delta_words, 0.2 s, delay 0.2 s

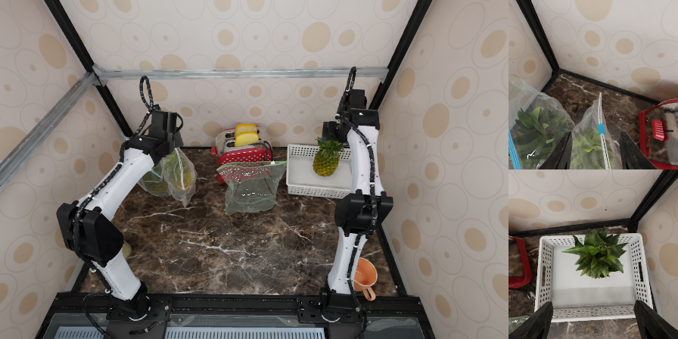R 303 577 632, 10 81 58, 99 -2 -16, 80. L -325 565 626, -31 54 78, 93 1 37, 46. Camera 878, -1 77 64, 100 1 0

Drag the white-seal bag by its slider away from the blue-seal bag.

R right 0 open 1 L right 2 down 13 away 10 tipaway 0 open 1
